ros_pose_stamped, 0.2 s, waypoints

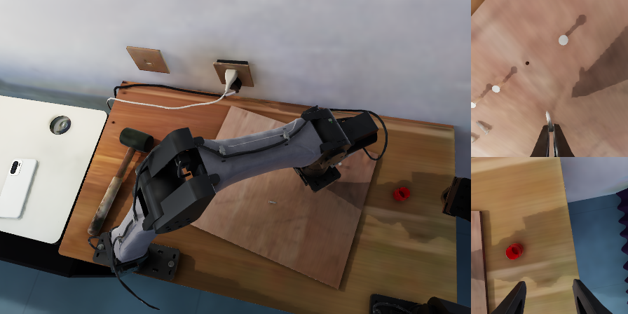R 236 -330 125, 32 -6 -95, -17 -99 0, 51. L 258 -52 46, 3 -5 -100, -74 -67 1, 6. Camera 46 12 738, 31 16 -94, 21 -97 -10
right_pose: {position: {x: 0.2362, y: -0.3304, z: 0.1248}, orientation: {x: 0.983, y: -0.083, z: 0.165, w: 0.016}}
right_gripper: {position: 0.0514}
left_pose: {position: {x: 0.2582, y: -0.0517, z: 0.0462}, orientation: {x: 0.913, y: -0.406, z: 0.023, w: 0.015}}
left_gripper: {position: 0.0061}

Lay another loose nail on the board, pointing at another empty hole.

right_pose: {position: {x: 0.2362, y: -0.3304, z: 0.1248}, orientation: {x: 0.983, y: -0.084, z: 0.164, w: 0.016}}
right_gripper: {position: 0.0523}
left_pose: {position: {x: 0.2630, y: -0.0548, z: 0.0542}, orientation: {x: 0.963, y: -0.271, z: 0.013, w: 0.010}}
left_gripper: {position: 0.0008}
